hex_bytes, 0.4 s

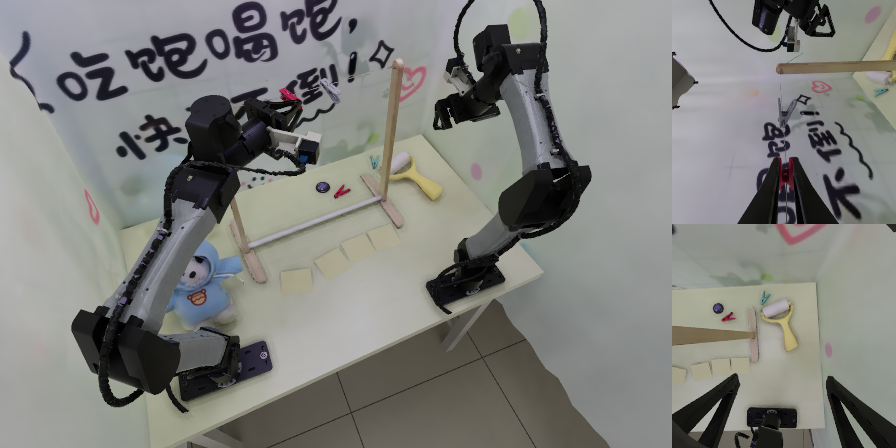R 281 576 716, -17 88 44, 94 0 35, 93. L -74 433 576, 62 1 78, -1 100 -1, 15. Camera 878, 0 81 58, 100 0 0

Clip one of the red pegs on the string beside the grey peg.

8008008008008008000008057FE8018017FB7FEE39
